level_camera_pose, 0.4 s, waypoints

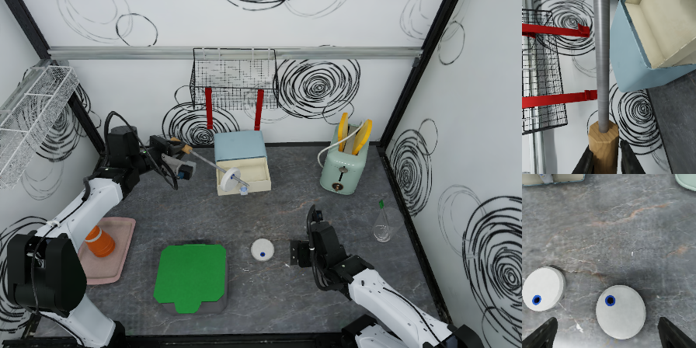R 143 808 395, -18 74 65, 98 11 15, 89. L -225 629 612, 57 35 74, -21 94 -28, 22. Camera 895, 1 77 63, 100 -1 0
R536702349482574565598511515089 L444657403557535574479594472022

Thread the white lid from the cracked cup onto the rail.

R538706346488577563598501518090 L444657403558535574479594472000
